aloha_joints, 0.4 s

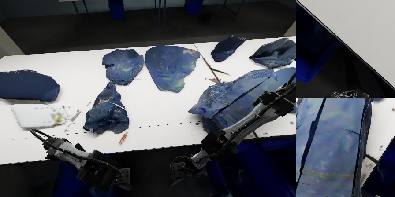R joints -67 92 112 -65 -10 -9, 189 -592 353, 44 -58 -69, -80 -60 0, 46. L joints 61 68 49 -63 5 17, 113 404 97, 15 8 -99, 70 -72 5, 31. Camera -123 9 882, 62 -4 -78, -9 -100 -2
[1.072, 1.186, 0.857, -1.099, 0.096, 0.293, 0.33, -1.164, 1.598, 1.953, -1.126, -0.170, -0.163, 0.50]

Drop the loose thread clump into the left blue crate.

[1.483, 1.551, 1.070, -1.033, 0.042, 0.327, 0.29, -1.164, 1.598, 1.953, -1.126, -0.170, -0.163, 0.50]
